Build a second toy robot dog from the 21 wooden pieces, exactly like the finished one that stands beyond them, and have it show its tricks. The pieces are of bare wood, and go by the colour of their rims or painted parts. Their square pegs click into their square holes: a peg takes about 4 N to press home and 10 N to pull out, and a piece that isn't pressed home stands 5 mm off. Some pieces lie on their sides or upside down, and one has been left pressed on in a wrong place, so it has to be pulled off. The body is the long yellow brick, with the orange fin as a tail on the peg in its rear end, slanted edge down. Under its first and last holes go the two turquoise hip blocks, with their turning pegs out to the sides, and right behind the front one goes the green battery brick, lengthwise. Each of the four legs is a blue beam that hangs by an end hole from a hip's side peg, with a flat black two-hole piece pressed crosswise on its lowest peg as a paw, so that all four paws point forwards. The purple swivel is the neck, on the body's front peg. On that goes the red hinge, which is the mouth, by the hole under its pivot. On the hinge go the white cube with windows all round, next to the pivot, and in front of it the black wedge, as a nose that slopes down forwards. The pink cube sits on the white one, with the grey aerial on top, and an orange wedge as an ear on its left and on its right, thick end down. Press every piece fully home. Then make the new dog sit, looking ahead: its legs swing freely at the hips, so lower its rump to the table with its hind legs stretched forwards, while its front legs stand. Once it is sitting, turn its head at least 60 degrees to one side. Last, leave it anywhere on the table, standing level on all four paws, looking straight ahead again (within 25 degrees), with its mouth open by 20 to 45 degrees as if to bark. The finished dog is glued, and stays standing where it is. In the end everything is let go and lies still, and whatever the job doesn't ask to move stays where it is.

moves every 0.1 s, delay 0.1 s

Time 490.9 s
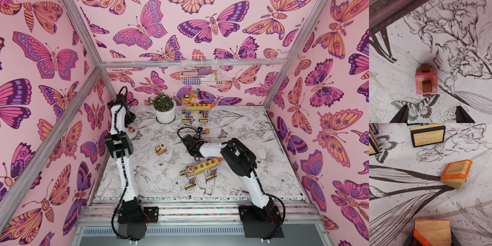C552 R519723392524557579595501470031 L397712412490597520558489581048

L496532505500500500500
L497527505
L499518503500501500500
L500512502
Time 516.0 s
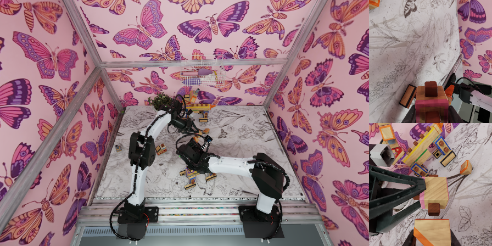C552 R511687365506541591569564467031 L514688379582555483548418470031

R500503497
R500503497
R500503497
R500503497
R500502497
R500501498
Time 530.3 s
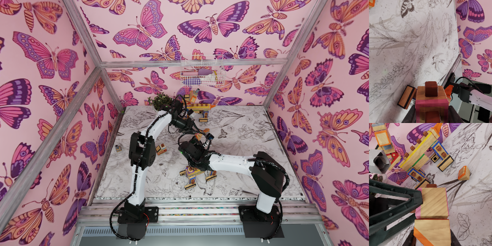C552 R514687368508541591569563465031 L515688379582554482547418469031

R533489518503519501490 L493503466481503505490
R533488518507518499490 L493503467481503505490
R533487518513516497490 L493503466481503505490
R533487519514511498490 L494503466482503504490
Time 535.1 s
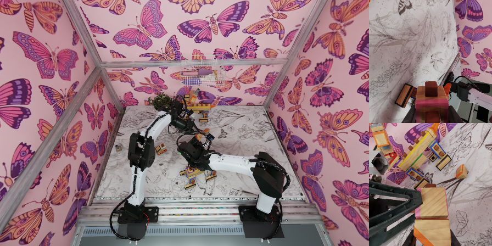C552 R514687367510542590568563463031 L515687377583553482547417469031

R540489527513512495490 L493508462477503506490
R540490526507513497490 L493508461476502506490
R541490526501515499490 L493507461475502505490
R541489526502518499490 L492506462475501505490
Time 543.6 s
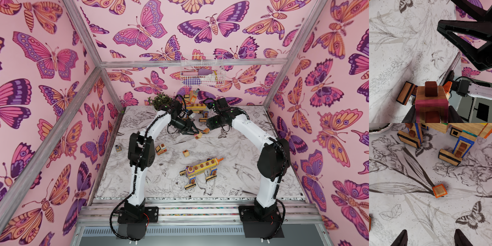C552 R534688397476586545589501545049 L514687377582554481547417469031

R499546521494471493500
R497538520495476496500
R493525515498483500500
R490515512500489503500
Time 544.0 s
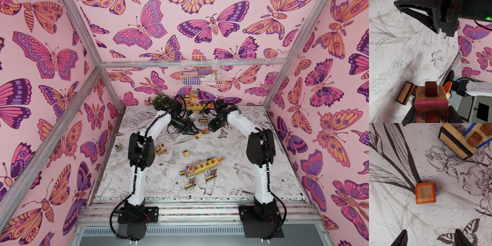C552 R538708405480593530577496564049 L514687377582554481547417469031

R488507505501493505500
R487502504501495506500
R487498504502496507500
R487498502501497507500
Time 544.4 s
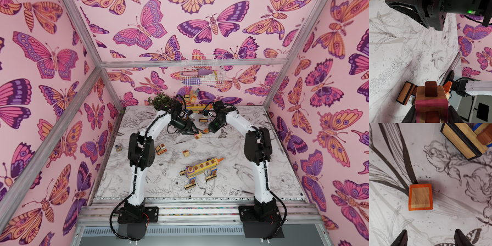C552 R539713406481594528573495568049 L514687377582554481547417469031

R487498501500497507500
R487498500500497507500
R488498500500497507500
R488498500500497506500
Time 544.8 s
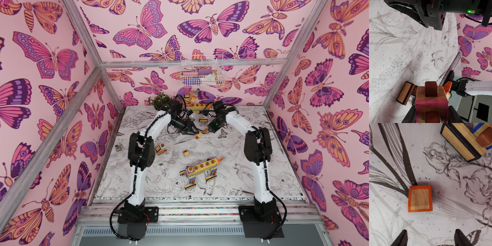C552 R538713407480594529573495568049 L514687377582554481547417469031

R490498500500497505500
R492499500500498504500
R495499500500499503500
R497500500
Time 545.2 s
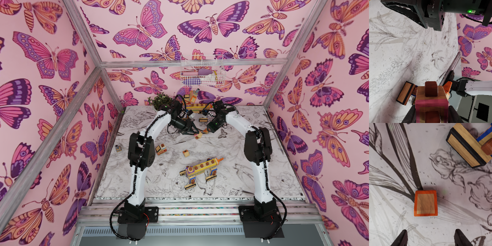C552 R536712407475593529572498569049 L514687377582554481547417469031

hold
hold
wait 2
R498507501500499499500
R495513503
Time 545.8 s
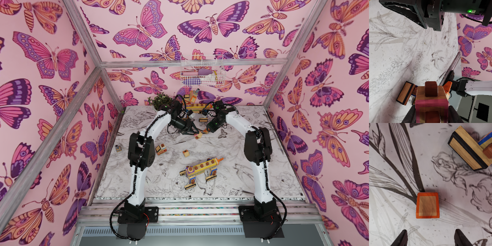C552 R535712407474592529572499570049 L514687377582554481547417469031

R493522504
R491528504500498498500
R492526503
R493522503500499499500
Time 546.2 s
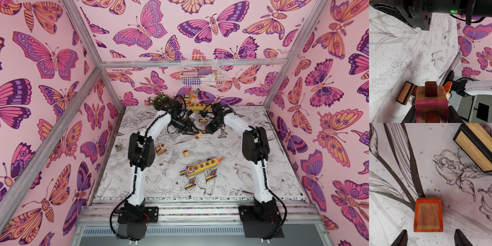C552 R534719408474593527571499570049 L514687377582554481547417469031

R497514502
R499508502500500499500
R499504501
R499501502
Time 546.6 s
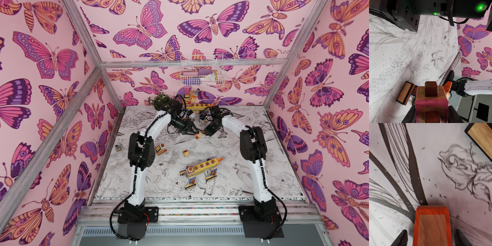C552 R533725407474593526571500571049 L514687377582554481547417469031

R499499502
R499498502
R499498502
R499498502
R499498502
R499498502
R499498502
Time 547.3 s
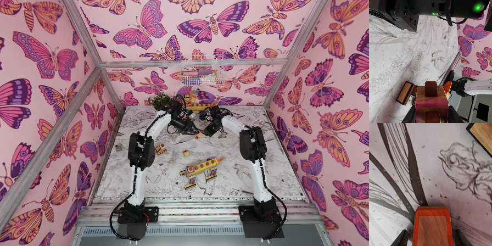C552 R533725407474593525571500571049 L514687377582554481547417469031

R500498501
R500498501
hold
hold
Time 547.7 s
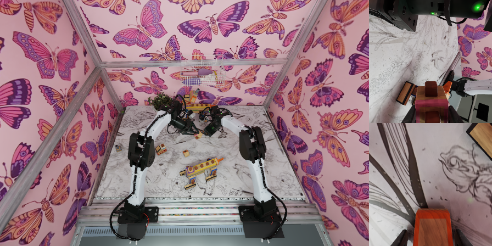C552 R532725408475593526570500571049 L514687377582554481547417469031

hold
hold
hold
hold
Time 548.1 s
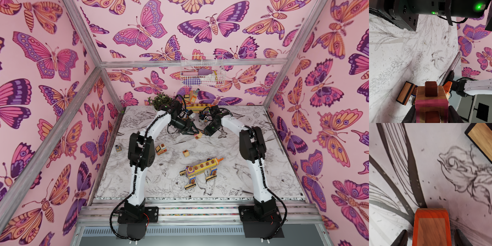C552 R532725408475593526571499571049 L514687377582554481547417469031

hold
R500500500501500500460
R500500500501500500460
R500500500500500500470
R500500500500500500470
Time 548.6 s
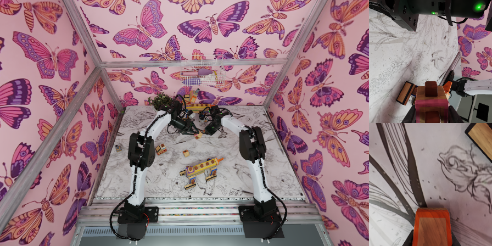C552 R533725408475593526571499571030 L514687377582554481547417470031

R500500500500500500470
L495495497507503500490
L491490495513506500490
L482481490523511500490
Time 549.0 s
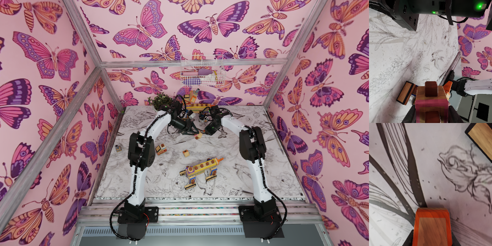C552 R533725408475593526571499571030 L514688376582554480547417469031

L476467488532514500490
R499491498500499501490 L467457482541518500490
R498482497499499502490 L459453480547520501490
R488466491502494508490 L454462476548523503490
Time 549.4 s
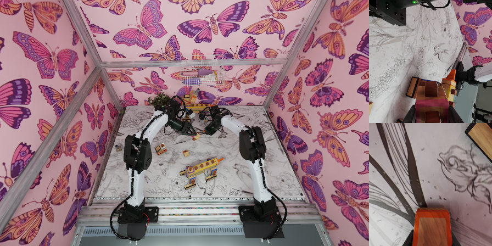C552 R533725408475593526571499571030 L509681371580557483540427444031

R478450487505490515490 L454472473547525505490
R466435474509483524490 L455485471543527507490
R457423464512479531490 L455493469541528509490
R452419456514476535490 L459499472534526509490
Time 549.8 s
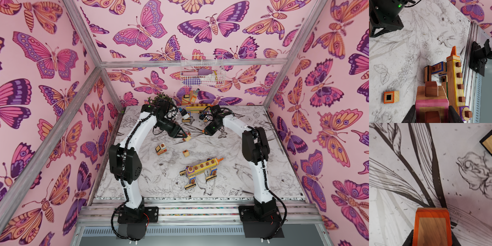C552 R530720404467592523567505574031 L499672364577563490526454415031

R450419452514474537490 L464502474529523508490
R451422450514474538490 L472503480522518507490
R453423449513474538490 L477504484516514506490
R455423448513474538490 L483501490511509505490
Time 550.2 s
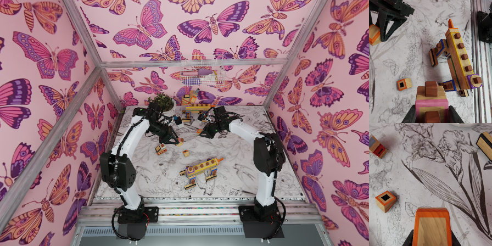C552 R518700388437575521547515587031 L489672355572569491508479402031

R456420447514474539490 L486499493508506504490
R458420445514474538490 L489497494506503503490
R461421444513474537490 L491496495505502502490
R467430450511478532490 L492495496504501502490
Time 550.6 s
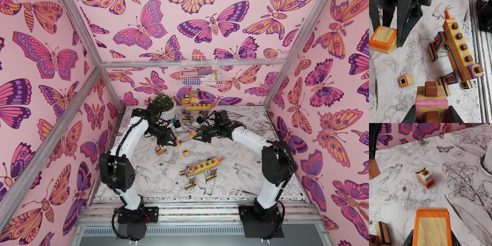C552 R507683372413548510520517596031 L487674353570571490501486401031

R473440456510481527490 L493494497504500502490
R479461469507488519490 L493494497504500502490
R482477479505492512490 L493494497504500502490
R488487487503496507490 L494495497503500502490
